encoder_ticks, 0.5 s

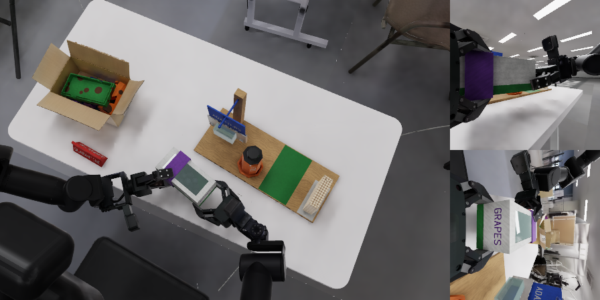R joints -22 -40 55 -63 -36 -30 52, 394 -126 80, 17 95 -27, 98 -17 0, 81. L joints -30 36 -89 -91 -46 22 33, 391 -28 103, 70 -72 0, 1 1 -100, 81. Camera 188 -314 1340, 27 15 -95, 49 -87 0
1802,1588,2669,1335,1634,1702,2642,81,1709,2463,1032,1014,1523,2301,2418,81

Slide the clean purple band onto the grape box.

1802,1588,2669,1335,1634,1702,2642,41,1713,2441,1028,1018,1516,2317,2410,76
